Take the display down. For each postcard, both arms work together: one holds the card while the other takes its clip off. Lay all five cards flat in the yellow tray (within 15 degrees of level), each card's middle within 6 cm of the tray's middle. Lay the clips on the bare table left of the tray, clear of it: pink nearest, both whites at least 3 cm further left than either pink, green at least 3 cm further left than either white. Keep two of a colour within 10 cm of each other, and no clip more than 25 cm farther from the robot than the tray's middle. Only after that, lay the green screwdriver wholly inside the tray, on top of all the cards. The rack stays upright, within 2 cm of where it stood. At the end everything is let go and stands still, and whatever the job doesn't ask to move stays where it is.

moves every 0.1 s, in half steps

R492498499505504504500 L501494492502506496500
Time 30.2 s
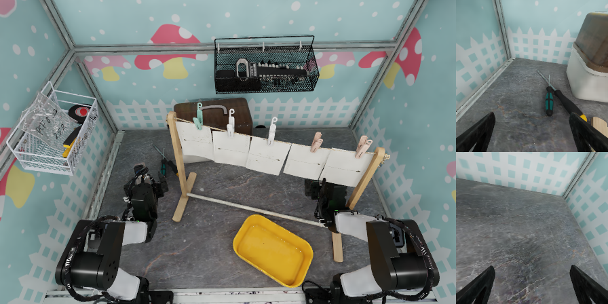C553 R592712380518546587596474493094 L427705377471526592596500530093

R483496498512506509500 L503488485504512492500
R475492494518510514500 L509468465510528480500
R474484495525514519500 L517448454516540472500
R467472493537522532500 L544430440521558468494
R460462491546530543500 L575428434523574467494
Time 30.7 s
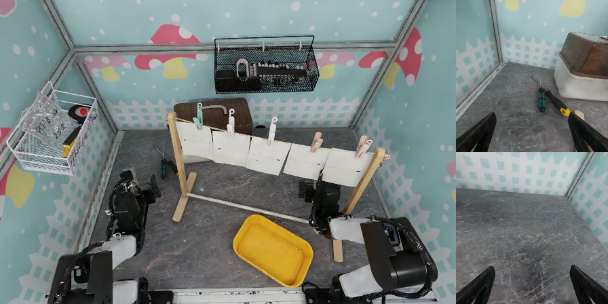C553 R586712378517542589598482490094 L425698370486521597598489517091

R454454483554534557500 L615430430520588474489
R454442477563538568500 L641430428518598481492
R460432468566540575500 L661434427518600491488
R464426460568540581500 L665438422520598497491
R466414443570538580500 L663442423521594501488
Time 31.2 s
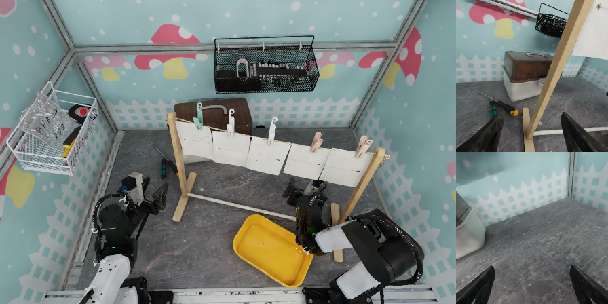C553 R570706371519519596594526476094 L450680356543501590589483457071

R468408426569536578500 L664442420524592504492
R475408413557532560500 L657434425526590505491
R484410408543530542500 L653414429534588504494
R493414407521526511500 L640402439537580502500
R496416407506524485500 L628404440537574502500
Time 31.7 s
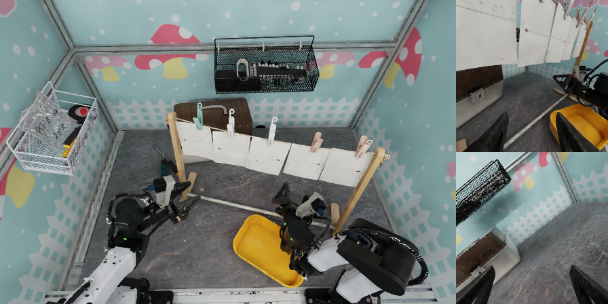C553 R558690355523498597581556482094 L482671344586494551551489414060

R500424416488518456500 L603416447534560499500
R499442427473514430500 L585430456530550499500
R499448443468508416495 L559446469526536498500
R493450452467502409495 L543454477522526498500
R493454462470496407500 L522464486519516498500
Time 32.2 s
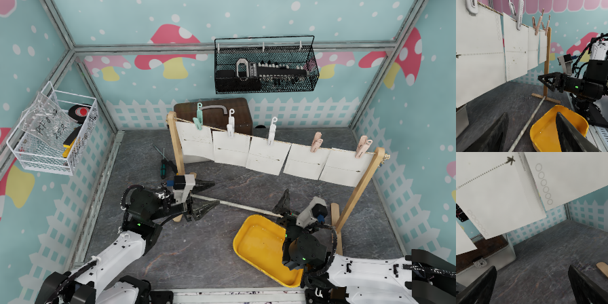C553 R556675343524498597591535478090 L496664338596490525525497403060

R494454467471492408500 L510470490516508498500
R493446472476488414500 L504474495513504497500
R492438473480482422500 L502478496512502499500
R493436475483476430500 L503478498512502499500
R494434477484472434500 L503478498510502497500
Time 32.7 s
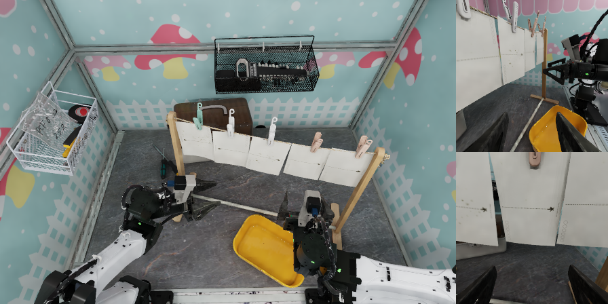C553 R554660336511501599599492489090 L497663337597489522522500403060

R494430477484464444500 L503478498510502497500
R493426475483456450500 L503478498510502497500
R497422470480446458500 L503480498509502498500
R500420462479436463500 L503482498507502499500
R507418447476428473500 L503482498507502499500
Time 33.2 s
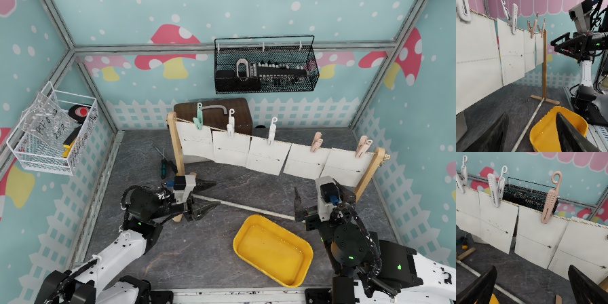C553 R556638331482509598595476520090 L497662337597489522522501403060

R508420435474420480500 L503482498507502499500
R506440432476426483500 L503482498507502499500
R506458432480434488500 L503482498507502499500
R499486447485450487500 L503484498507502499500
R495498458489464489500 L502490499
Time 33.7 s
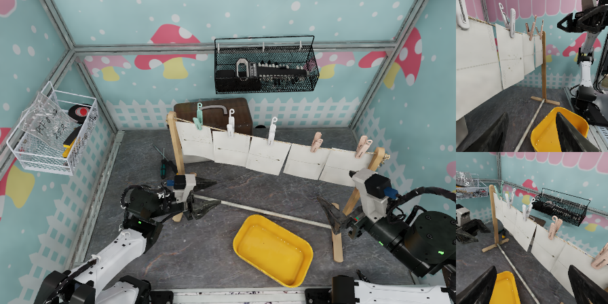C553 R559622320447517583581480555090 L497660337597488521522503402060

R492506473491476489500 L502496499
R489508483494484492500
R495506494496494495500
R496502495
R498496497
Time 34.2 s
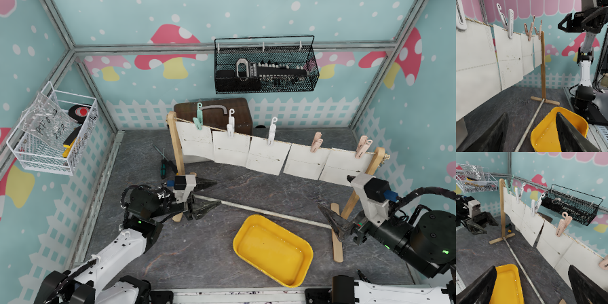C553 R558624317440523577574479563090 L498660337597488520521504402060

R500494500
R505494504
R505492504
R504492502
R503492500
R503492500
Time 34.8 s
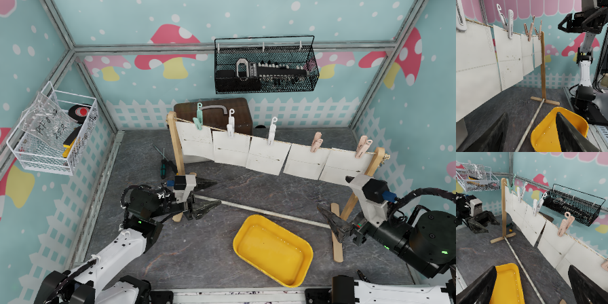C553 R558624317440523577574479564090 L498660337597488520521504402060

R505492504
R506492505
R505490504
R501490502
R500490500
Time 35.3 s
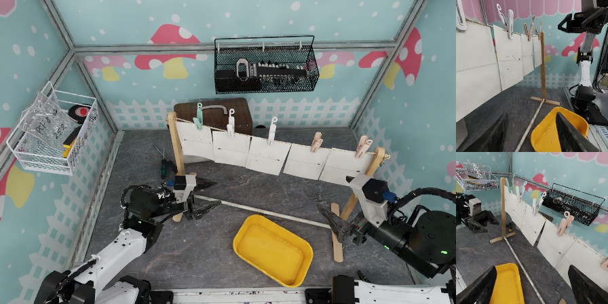C553 R558624317441523577574479564090 L498660337597488520521504402060

R500490500
R500490500
R503490500
R504490502
R506490505
R506490505
R505490504
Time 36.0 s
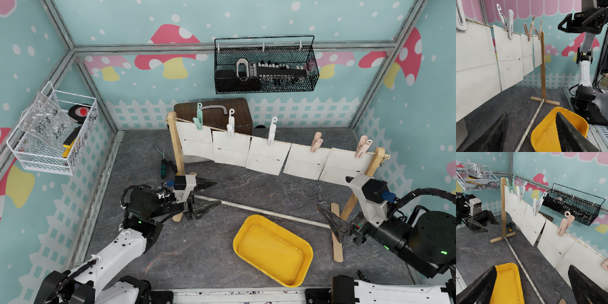C553 R558624317440523577574478564090 L498660337597488520521504402060

R504490502
R504490502
R503490500
R505486509505504494500 L516500501503504498500
R507482515508506484500 L534500499508510497500
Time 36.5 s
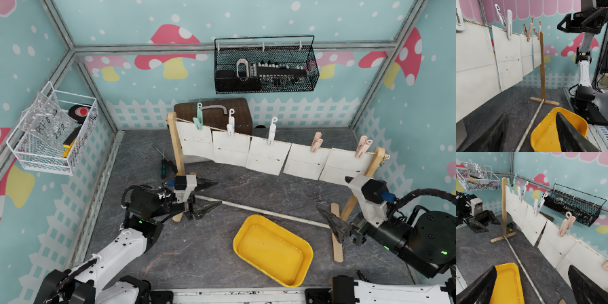C553 R558624317441524578574477563090 L499660337598488518519505402060

R504472525513504467500 L572502497516518495494
R497468525516496452500 L599500497525524490494
R493464531518490438500 L627496497539526482488
R488466530519478430500 L640490500549524475491
R487470533517470428500 L626484516549520472495
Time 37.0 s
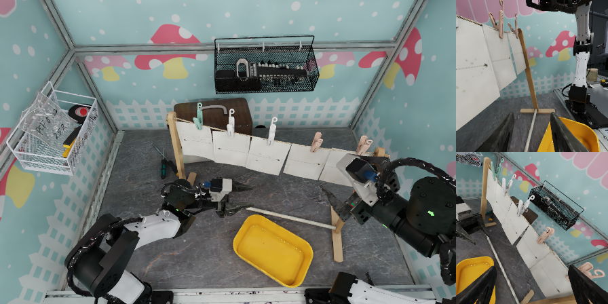C553 R561616326456532584567450555090 L525664336598482495498518402046

R490472533517464428500 L606476532547516469500
R484474528517454434500 L567474554536510475500
R481474525516448439500 L543482568522506483500
R478486520512448453500 L522494574511504491500
R475496514507448464500 L515504585
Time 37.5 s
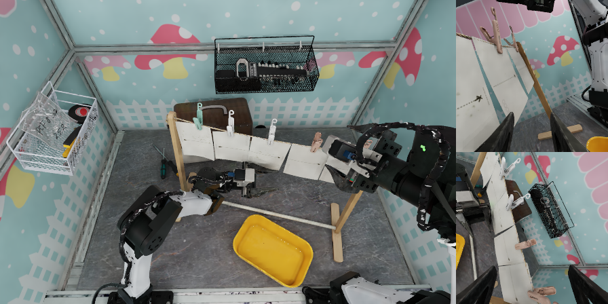C553 R562610337457542580535426558090 L540659348594470483497540408046

R473510511498450478500 L521512575495502504500
R474518512491454489500 L531516562491502507500
R471524512484460499500 L546512533487504510500
R472526507481464508500 L558512519485502509500
R473524501479472512500 L558520529485502509485
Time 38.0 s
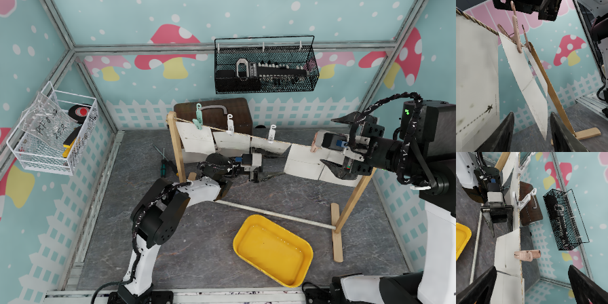C553 R560615345445552566519431570090 L546655356593468481496543410043

R476524501478478514500 L554526547485500509485
R476522501482488509500 L538534562483496511485
R479524506487496503500 L524538560483494511492
R481528512490502497500 L512534544485494509500
R485532519491508492500 L505530536486494508500
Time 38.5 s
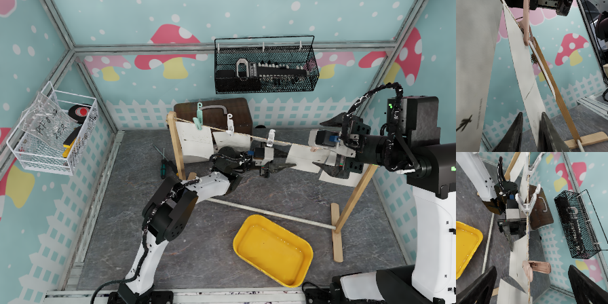C553 R556621347441557557516440578090 L553655361593469480494542409025

R491526525497512490500 L502530529486494508500
R497518528500514490500 L501530527488494507500
R501512524501512494500 L500528526488496507500
R504502518502508496500 L500528526489496506500
R501500512502506499500 L500528526489494506500
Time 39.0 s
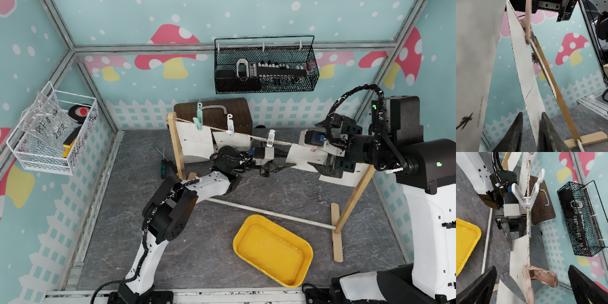C553 R555624350447561559517440578090 L553655361593470480494541409025

R499498508 L500528526489496506500
R496498505 L501530524488496507500
R498498504 L501530524488496507500
R498498504 L501530524488496507500
R498498504 L500530523489496506500
R498498504 L500528523489496506500
R498498504 L500530523489496506500
R498498504 L500528523489496506500
R498498504 L500528523489496506500
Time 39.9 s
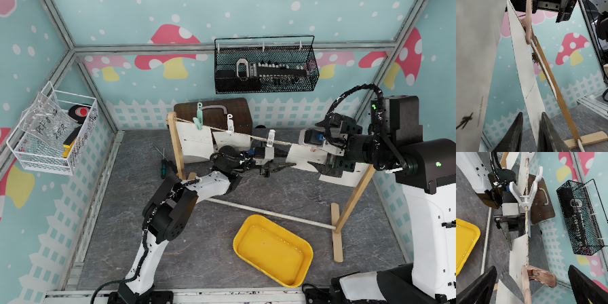C553 R555624350448561559517439578090 L553655361593470480494541409024

R498498504 L500530523489496506500
L500528523489496506500
L500530523489496506500
L500528523489496506500
L500528523489496506500
L500528523489496506500
L500530523489496506500
L500528523489496506500
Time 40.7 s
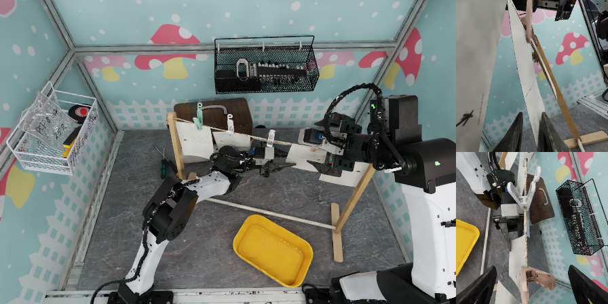C553 R555624351448561560518439578089 L553655361593470480494541409024

L500526523489496506500
L499520518491496505500
L501518517491496505500
L501518517491496505500
L499518516491496505500
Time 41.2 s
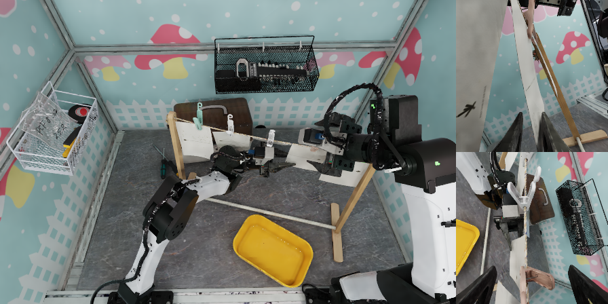C553 R555624351448561560518439578089 L553656362594470481494540409024

R497504490500500500474 L498512524492496503491
R495510481500500500474 L498506530494498502491
R496510482500500500469 L498506530492498503487
R502500486503502500482 L498514524491498505492
R505492494506502501474 L501520514489500506489
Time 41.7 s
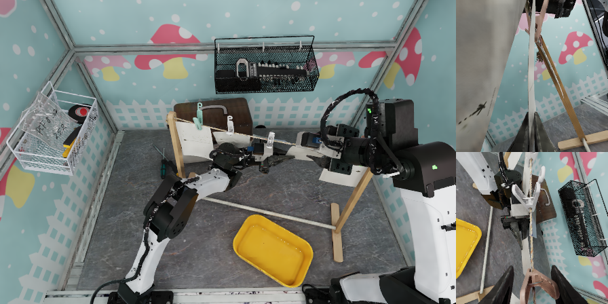C553 R554626350448561559517439578043 L553654365593469482496542409004

R504498495503502500482 L503522510489500506493
R504502492500502500475 L503522510489500506500
R504506489497500500483 L503522510489500506500
R504504492497500500488 L503522510489500506500
R504504492497500500494 L503522510489500506498
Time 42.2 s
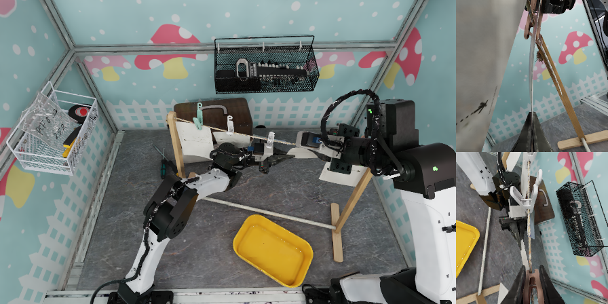C553 R554625350448560560518438577018 L553655365594469482496541409002

R504504492497500500495 L503520510489500506498
R504504492497500500495 L503516508491500505498
R503498488498500501505 L499508506
R502492483498498504500 L498502504
R500482474501494507500 L498506504
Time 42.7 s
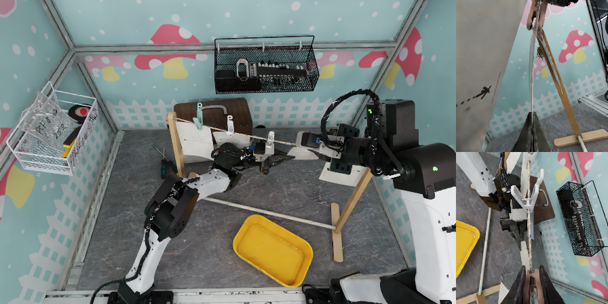C553 R554625350447560560518439577018 L553657366594471483495538408002

R497468467501490512500 L499510506
R492458461504486515500 L499516508
R492456458504486518500 L499522508
R492468463501486514500 L498524507
R493478468499488511500 L495522504
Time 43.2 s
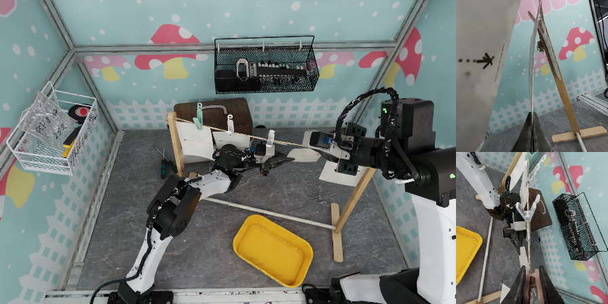C553 R553619345440554559519438576018 L554661367595472484494535407002

R495484474498490507500 L496518501
R495490481498492504500 L494516499
R497498487497494502500 L494510499
R497502490 L493506498
R498502491 L493502498
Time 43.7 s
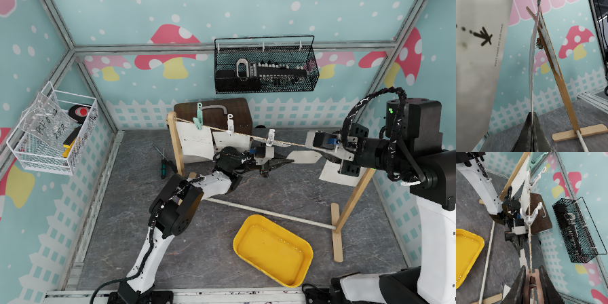C553 R552617343438553558518438576018 L554664367594471483494536407002

R498502491 L493502498
R499500493 L494504499
R499500493 L494504499
R499500493 L494504499
R499500493 L494504499
R499500493 L494504499
R499500493 L494504499
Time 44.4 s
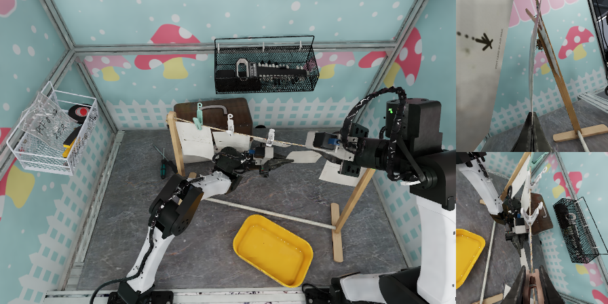C553 R552617343437553557518439577018 L554663367594471483495537407002

R498500494 L497504500
R498498494
hold
hold
hold
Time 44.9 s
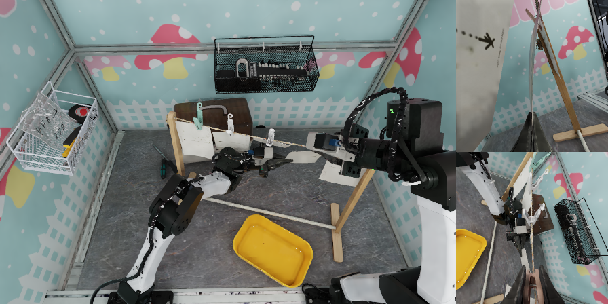C553 R552617342437553556518439577018 L554664367594471483495537407002

hold
L500504497500492497498
L501504494499482493498
L501500492500470487498
L500478490505460481498
L500454480512456476498
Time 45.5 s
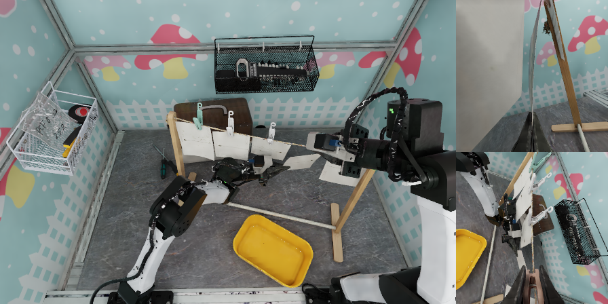C553 R552617342436553556517439577018 L554675368596471499508528404002

L496430475516454472498
L489420473518452474498
L482424474517450476498
R496508495491506505500 L474432467512450483498
R493514491482512506500 L469438461511452489498
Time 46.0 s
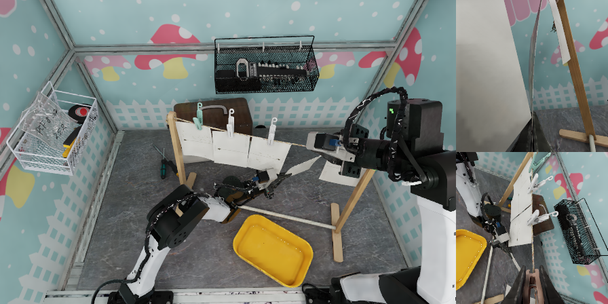C553 R552617342436553556518440578018 L553675361591467524533527410002

R489526483469522512500 L464442447508452494498
R488538479457530513500 L461446434506454495498
R489552473444544516500 L453456423502458499498
R490560467434556516500 L446468421497460502498
R489572463427570517500 L428482427496468508498
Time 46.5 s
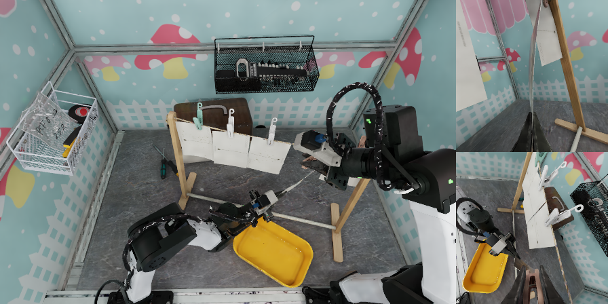C553 R546624336439563548534467588018 L546675345585474545551525418002

R492578463421582516500 L416496434497474515498
R494584467423592515500 L423510441506480533498
R496582472427600514500 L439520441515484549498
R496580478436606512500 L459532441530492571498
R499574483443610514500 L471550437537498590498
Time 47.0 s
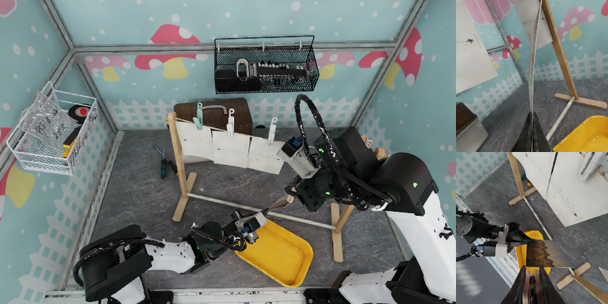C553 R539639326454581537572510569018 L533679332584493553551541425002

R497572490452614517500 L476568440543506604498
R496572495456616519500 L476584440546512611498
R491566502464616523500 L475596446544520615498
R487558510470614526500 L476592450541526615498
R481558515472612529500 L483582468532528607498
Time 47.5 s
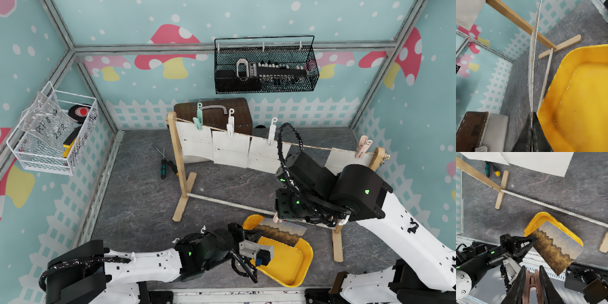C553 R534654322471590533596528508018 L528694322579537549504577436002

R476562518472610529500 L486576478525528597498
R468572525468610530500 L492574493517522578498
R461582531462612532500 L497582500510518565498
R450594539455608530500 L502574503506514541498
R443600544451604531500 L516556508506510521498
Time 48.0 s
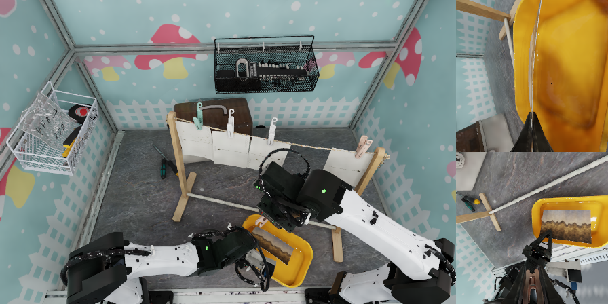C553 R527670325477594525575534443018 L527713321560567544462572442002

R437600552453588524500 L525540509505508504498
R431598551455572517500 L530532509506506495498
R420598547464540505500 L527518509507506489498
R415602541472514494500 L521512507506506488498
R400606525481476485500 L515500503505506491498
